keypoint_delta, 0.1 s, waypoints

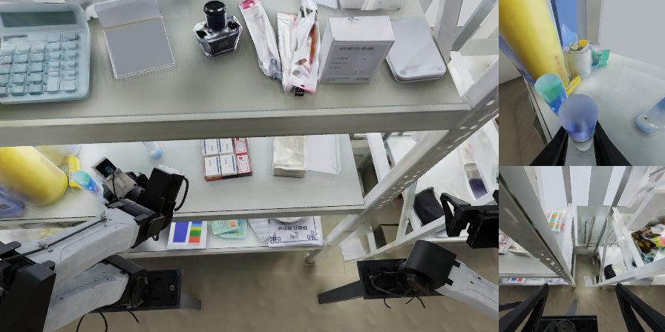R 402 525 193, -3 54 84, 100 -2 5, 95. L -322 671 286, -76 34 56, 61 8 79, 34. Camera 763, 0 90 44, 100 0 0

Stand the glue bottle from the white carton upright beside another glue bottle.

R500500500 L500500500478494473519500526
